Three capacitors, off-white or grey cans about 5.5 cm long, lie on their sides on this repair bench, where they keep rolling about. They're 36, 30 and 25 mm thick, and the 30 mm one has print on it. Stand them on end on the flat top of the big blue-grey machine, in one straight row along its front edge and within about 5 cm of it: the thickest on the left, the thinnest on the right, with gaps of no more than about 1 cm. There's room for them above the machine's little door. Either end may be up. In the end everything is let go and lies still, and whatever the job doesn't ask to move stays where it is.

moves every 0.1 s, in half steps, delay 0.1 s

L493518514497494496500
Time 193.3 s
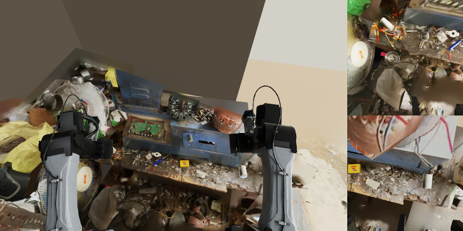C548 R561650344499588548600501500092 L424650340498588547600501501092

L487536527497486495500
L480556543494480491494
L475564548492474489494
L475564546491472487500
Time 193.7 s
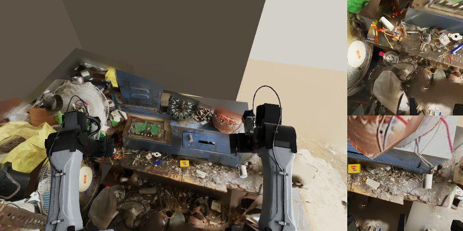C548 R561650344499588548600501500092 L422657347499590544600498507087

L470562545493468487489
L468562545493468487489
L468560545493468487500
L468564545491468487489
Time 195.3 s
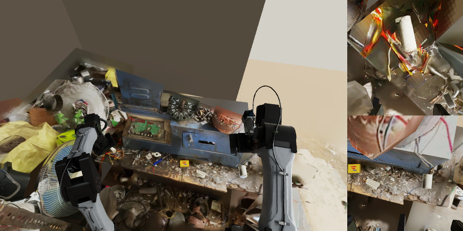C548 R561650344499588548600501500092 L408704377502597523578484560051

L472512544505478495500
L474506542507480496500
L474508542507482496500
L475510538505484495500
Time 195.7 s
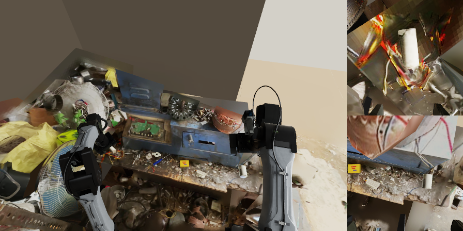C548 R561650344499588548600501500092 L406709381502598522573484567051

L476506533505486497500
L478502531505488497500
L480500531505488497500
L480500531505488497500
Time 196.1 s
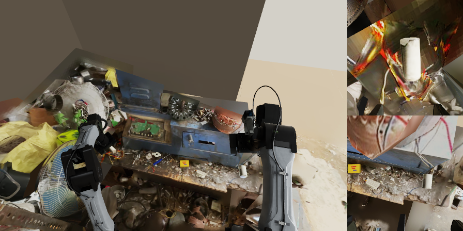C548 R561650344499588548600501500092 L404712384502598521569484570051

L481500526505488497500
L482500524505490497500
L484494522505492497500
L486492521506494499500
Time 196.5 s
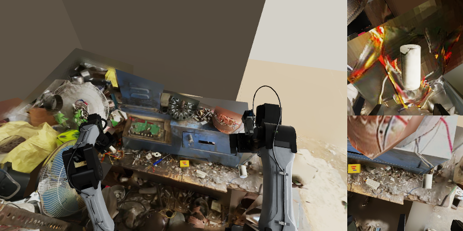C548 R561650344499588548600501500092 L404714385502598520567484572051

L486488519506494499500
L487488517506496499500
L487490515506496499500
L489490515506496499500
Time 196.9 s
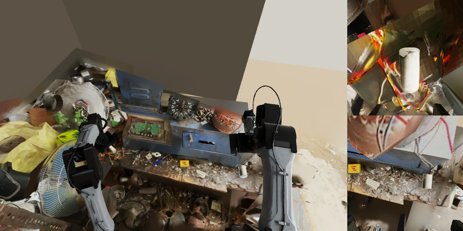C548 R561650344499588548600501500092 L403713386502598521567483573051

L490492510
L496494509
L499498504
hold
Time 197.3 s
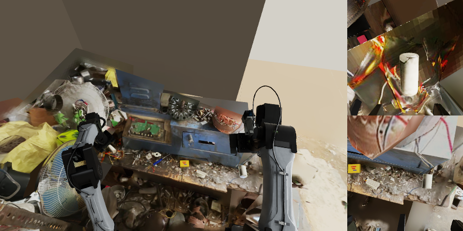C548 R561650344499588548600501500092 L402712387502597523565482573051

hold
hold
L494522511
L491538518
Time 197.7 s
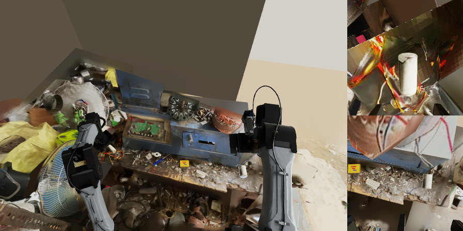C548 R561650344499588548600501500092 L402713388502597524565481573051

L491550518498498498500
L495542513
L495528513
L495518513
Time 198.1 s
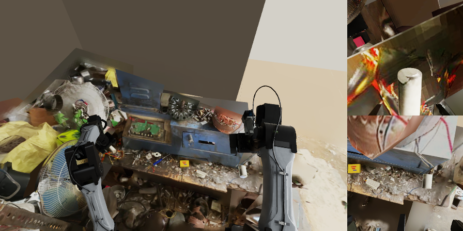C548 R561650344499588548600501500092 L401721390503598522565482574051

L495514513
L496516509
L497516507
L497514507
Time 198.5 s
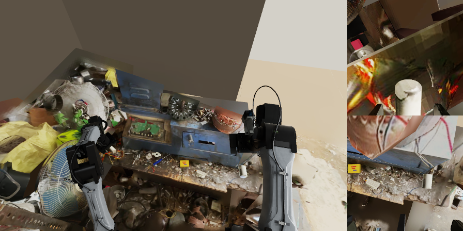C548 R561650344499588548600501500092 L400724392503597523565481574051

L497516507
L497514507
L499508504
L500504502
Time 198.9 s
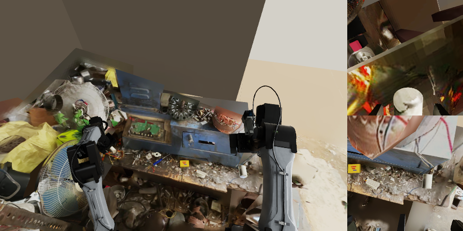C548 R561650344499588548600501500092 L400725392502597523565481574051

L500504500
L500506500
L500504500
L500504500
L500506500
L500504500
L500504498
L502504498
L502504498
L502504498
L502504498
L502504498500500500460
L502504498500500500460
L501502496498500500472
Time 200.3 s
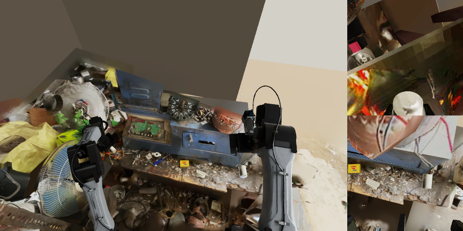C548 R561650344499588548600501500092 L400726393502597524565481574025

L501500496498500500476
L501500496500500500476
L501500496500500500476
L501500496
L501500496
L507474484502502502490
L515448473505502503490
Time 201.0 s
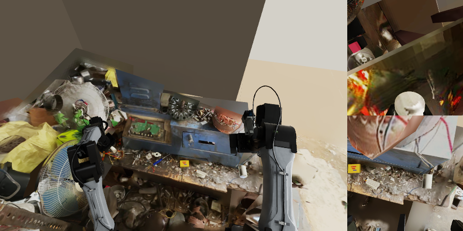C548 R561650344499588548600501500092 L400726393502597524565480574025

L539424460511506506490
L558400462523510512490
L580378470538514517490
L601368474545518520490
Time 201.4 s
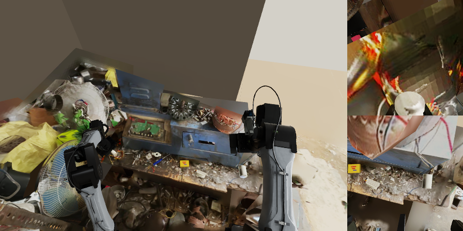C548 R561650344499588548600501500092 L407720385501595530567477570025

L610372470545520522490
L607384464543516522490
L603390463541514522490
L599392464541512522490
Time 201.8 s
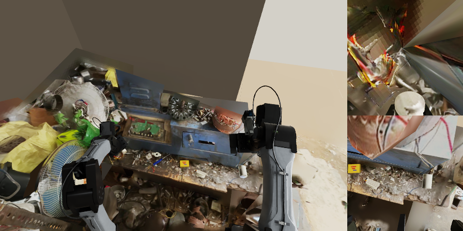C548 R561650344499588548600501500092 L427704380498586552578469554025

L596390468543512522490
L594390471543510522490
L594390471543508522490
L593392473545508522490
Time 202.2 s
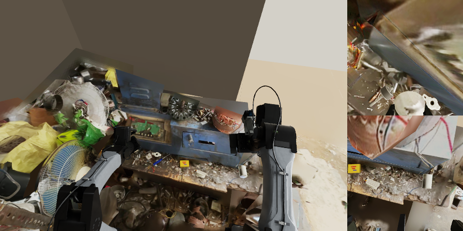C548 R561650344499588548600501500092 L446690375497572569587467537025

L591392474545506522490
L589394474545506522490
L587396476547506521490
L585398479547506521490
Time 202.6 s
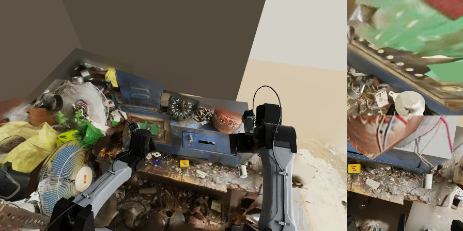C548 R561650344499588548600501500092 L466676373500553584592467520025

L585400479546506523490
L588402480546506523490
L576412485539504523490
L565428491533502524490
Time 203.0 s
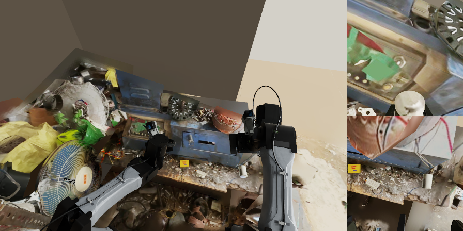C548 R561650344499588548600501500092 L485663370506532594596471504025

L560430496531500522490
L540432498526498515490
L545428499527500513490
L555424501531504512490
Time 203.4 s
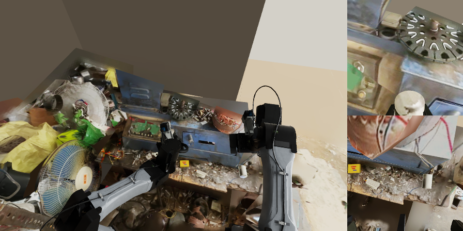C548 R561650344499588548600501500092 L494660370506522597598480498025

L573422499531506514490
L552438496523504514490
L555438497523504514490
L561432498527506511490
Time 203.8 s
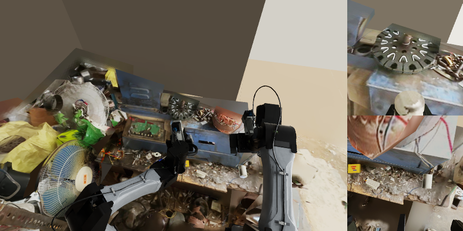C548 R561650344499588548600501500092 L506654370511508599599486490025

L579428498531508512490
L560442496523506514490
L558450503521506514490
L555448507523506512490
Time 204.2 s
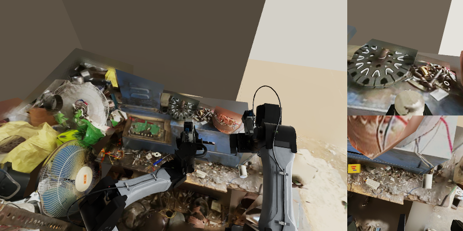C548 R561650344499588548600501500092 L515651371515499599599492485025

L559448509522506510490
L551456502518506509490
L540460506515506505490
L533462510513506504490
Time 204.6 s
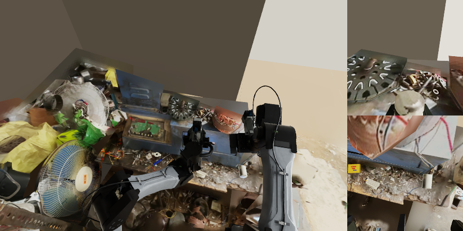C548 R561650344499588548600501500092 L522650374516492598599498484025

L529464513511506502490
L528466509510506500490
L526468509510506498490
L522470510510506498490
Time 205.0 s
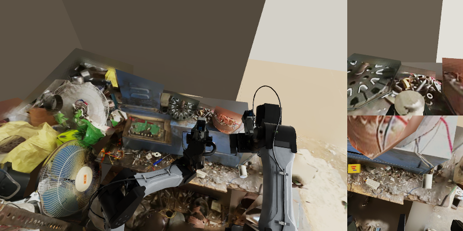C548 R561650344499588548600501500092 L525650376518490598598499482025

L521470512508506500490
L521472512508506500490
L514472509508504500490
L509472506506504501490
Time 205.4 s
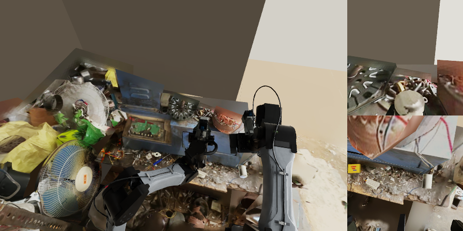C548 R561650344499588548600501500092 L527650377519488597598500481025

L507472505
L507472505
L507472503
L507472503
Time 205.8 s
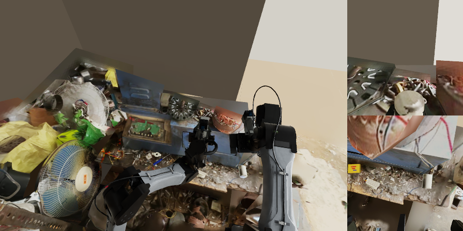C548 R561650344499588548600501500092 L528650377520488597598500480024

L505474503
L502478502
L500488500
L500494500
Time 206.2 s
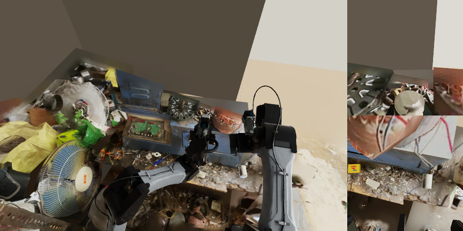C548 R561650344499588548600501500092 L528647378521486597598501479024

L498496498
L498496498
L498496498
L498496498
L498496498
hold
L498496498
L498496498
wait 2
L499500504
L500504508
L498508513
L502510512
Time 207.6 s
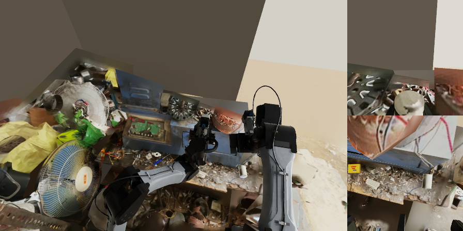C548 R561650344499588548600501500092 L528647378520487597598501480025

L504516509
L507522507
L509526506
L509528506
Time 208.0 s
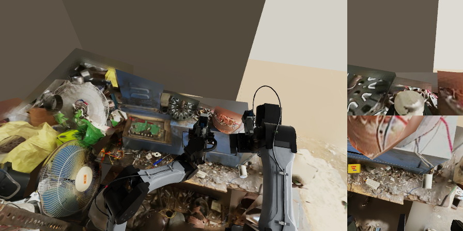C548 R561650344499588548600501500092 L527647379520485597598500480025

L507526507
L507522505
L507522505
L507522505
